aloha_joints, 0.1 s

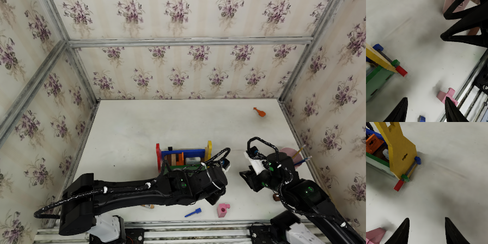R joints 23 36 33 -42 -5 -4, 198 -200 152, 62 37 -69, 51 -86 -1, 46. L joints -75 85 63 -28 -15 -23, 143 -71 162, 41 -53 -74, -74 -67 7, 49. Camera -149 59 875, 64 -2 -77, -2 -100 0
[-1.312, 1.479, 1.101, -0.482, -0.265, -0.410, 0.52, 0.400, 0.625, 0.574, -0.735, -0.092, -0.070, 0.49]

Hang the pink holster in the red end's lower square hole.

[-1.327, 1.341, 0.866, -0.158, -0.138, -0.209, 0.53, 0.390, 0.626, 0.575, -0.737, -0.090, -0.069, 0.50]
